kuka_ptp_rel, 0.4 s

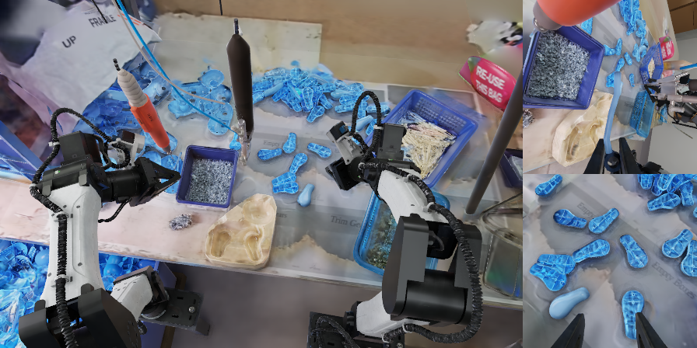R joints 1 92 55 -20 -26 -34, 384 -150 108, 48 45 -75, 68 -73 0, 46. L joints 30 60 50 -62 53 -7, 236 210 210, 55 -60 -58, 18 -59 78, 13. Camera -78 -44 851, 48 9 -87, 16 -99 -2

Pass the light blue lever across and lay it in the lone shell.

R: PTP_REL {A1 -0.62, A2 8.94, A3 9.56, A4 -11.83, A5 8.03, A6 -2.39}
R: GRIP(46.4)
L: PTP_REL {A1 8.60, A2 8.99, A3 1.10, A4 7.16, A5 -7.30, A6 25.48}
L: GRIP(0.0)
